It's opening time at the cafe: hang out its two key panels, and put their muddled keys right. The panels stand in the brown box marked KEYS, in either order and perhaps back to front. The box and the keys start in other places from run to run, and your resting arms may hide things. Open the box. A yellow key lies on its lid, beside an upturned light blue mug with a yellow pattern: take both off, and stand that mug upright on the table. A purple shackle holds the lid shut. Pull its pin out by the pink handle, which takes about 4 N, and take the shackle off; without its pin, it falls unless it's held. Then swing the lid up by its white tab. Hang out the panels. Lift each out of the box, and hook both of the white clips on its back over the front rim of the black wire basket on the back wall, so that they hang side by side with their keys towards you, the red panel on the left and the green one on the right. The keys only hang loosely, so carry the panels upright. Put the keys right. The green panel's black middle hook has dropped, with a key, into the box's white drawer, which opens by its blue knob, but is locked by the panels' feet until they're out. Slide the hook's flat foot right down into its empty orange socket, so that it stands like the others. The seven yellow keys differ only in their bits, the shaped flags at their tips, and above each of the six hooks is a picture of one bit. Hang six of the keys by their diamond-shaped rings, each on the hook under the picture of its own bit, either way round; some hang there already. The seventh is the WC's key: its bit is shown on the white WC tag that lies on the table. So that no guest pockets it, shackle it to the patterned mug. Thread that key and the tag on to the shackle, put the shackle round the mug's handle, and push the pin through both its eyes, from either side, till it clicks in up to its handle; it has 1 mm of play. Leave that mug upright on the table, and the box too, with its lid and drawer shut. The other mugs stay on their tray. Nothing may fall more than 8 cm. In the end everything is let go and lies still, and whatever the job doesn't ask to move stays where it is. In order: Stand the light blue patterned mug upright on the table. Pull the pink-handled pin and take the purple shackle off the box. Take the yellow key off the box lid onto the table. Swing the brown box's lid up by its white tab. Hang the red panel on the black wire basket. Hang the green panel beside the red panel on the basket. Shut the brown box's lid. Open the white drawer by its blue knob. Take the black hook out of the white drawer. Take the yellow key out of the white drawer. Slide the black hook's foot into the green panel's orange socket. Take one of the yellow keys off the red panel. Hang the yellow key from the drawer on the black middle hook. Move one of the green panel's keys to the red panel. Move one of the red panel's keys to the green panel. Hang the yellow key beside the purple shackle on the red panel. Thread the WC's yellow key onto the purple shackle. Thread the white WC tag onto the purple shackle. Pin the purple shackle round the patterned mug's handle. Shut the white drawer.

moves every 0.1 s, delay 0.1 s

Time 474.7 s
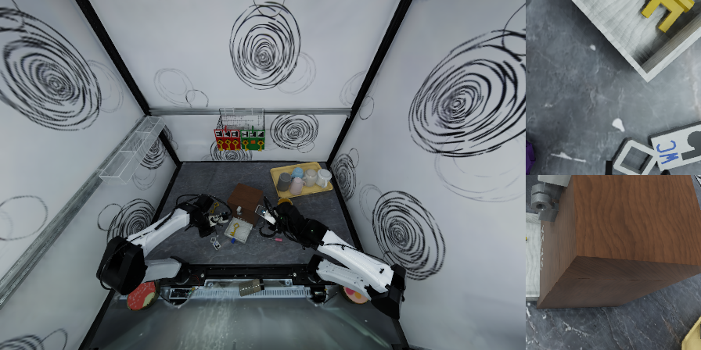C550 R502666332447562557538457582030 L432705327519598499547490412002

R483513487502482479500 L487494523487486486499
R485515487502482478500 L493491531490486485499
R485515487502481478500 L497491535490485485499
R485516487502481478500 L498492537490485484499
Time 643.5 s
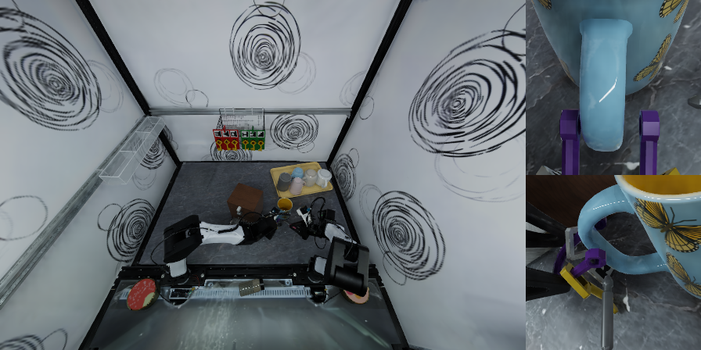C550 R535701333418546535556549566013 L513703339546569557578499438040

R494503509 L503500510
R497501508 L501500508
R499500506 L498500506
R500500504 L497501505
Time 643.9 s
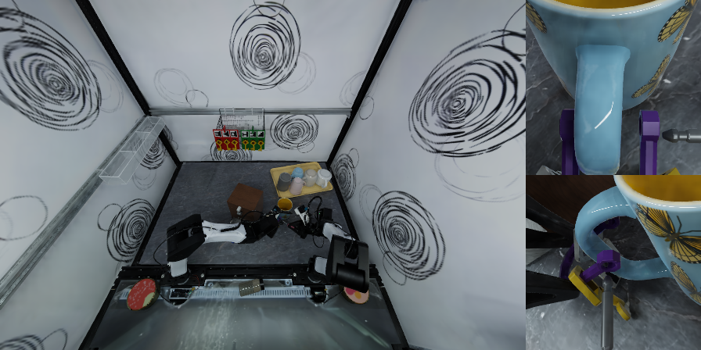C550 R534702334418546534556549567013 L515703340546568557579499438040

R500500503 L496502505
R500500502 L496502505
R499500502 L497501505
L497502503
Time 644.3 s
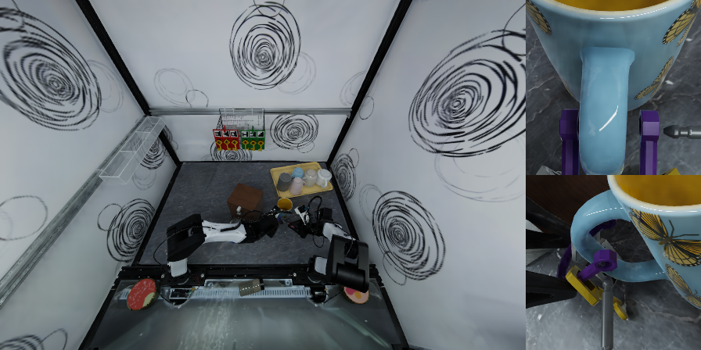C550 R534702335418547534556549567013 L514703341546568557579499439040

L499502501
hold
hold
hold
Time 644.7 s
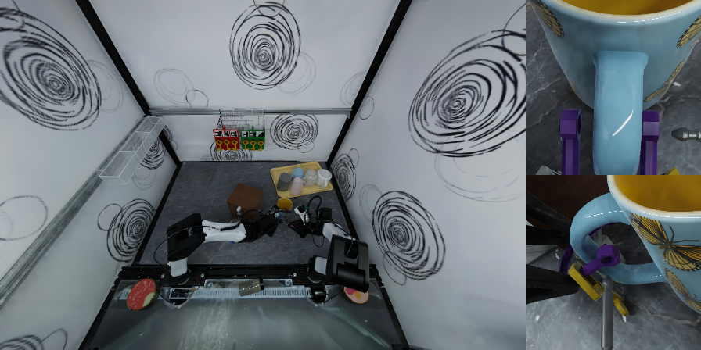C550 R534702335418547534556548568013 L514703342545568557579500439040

hold
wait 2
R500497502
R500495503
R500495503
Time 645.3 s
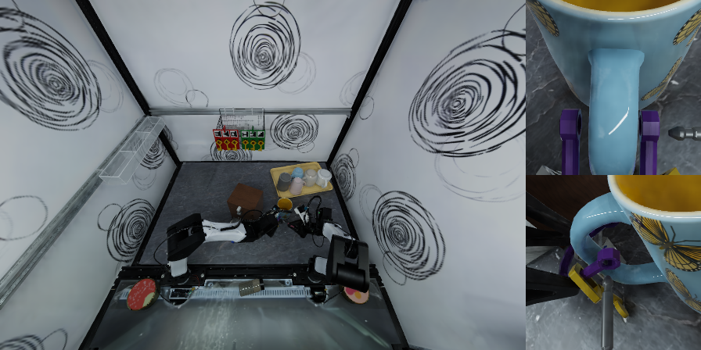C550 R533702335418547534556548568013 L514703342545569557579499438040

R500495504
R500495504
R501495504
R501494504
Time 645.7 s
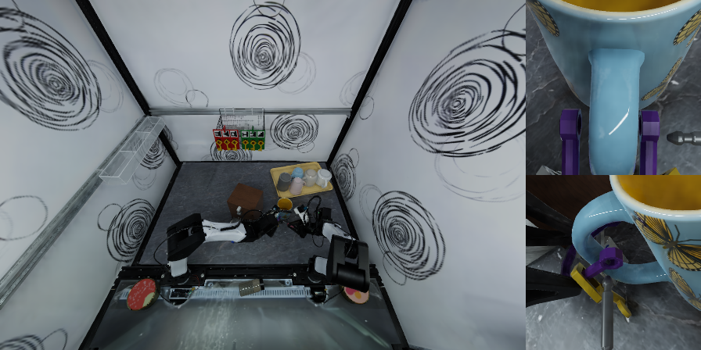C550 R533702335418547533555549567013 L514703342545569557579499438040

R501494504
R501494505
R501496504
R501498502
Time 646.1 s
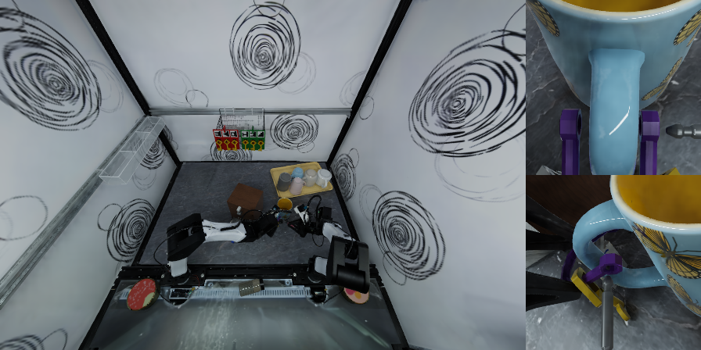C550 R533700336418547534556548568013 L514704342545569557579499438040

hold
hold
hold
hold
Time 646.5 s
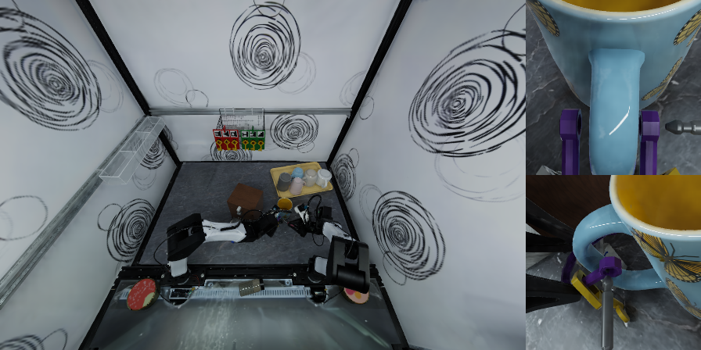C550 R533700336418547534556548567013 L514704342545569557579499438040

R500501501
R500502500
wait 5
R500502499
R500502499
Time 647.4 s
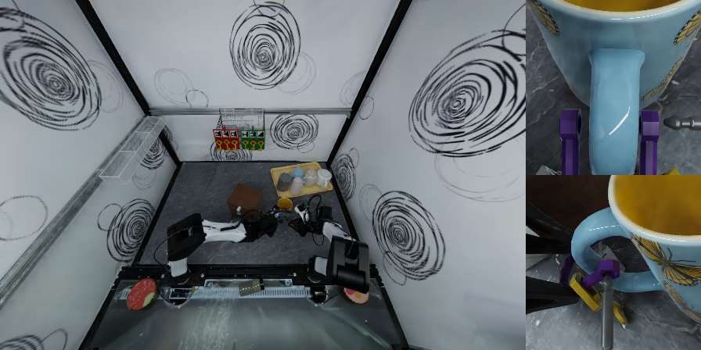C550 R533700336418547534556547568013 L514704342545569557579499438040

R500502498
R500502499
R499501499
hold
hold
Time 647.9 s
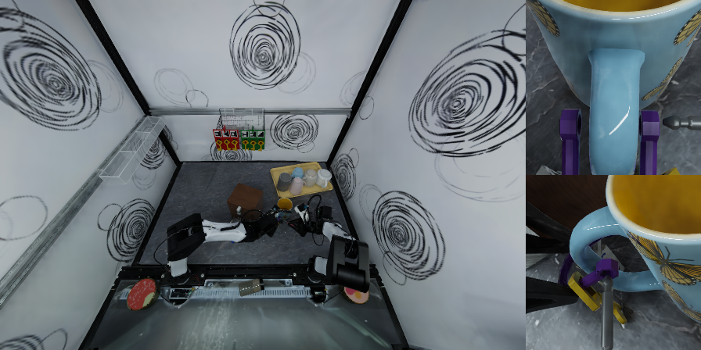C550 R533700336418547534556548568013 L514704342545569557579499438040

R500501498
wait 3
L501500497
L503500494500501500490
L503500494
L503500493500502500490
L503500493
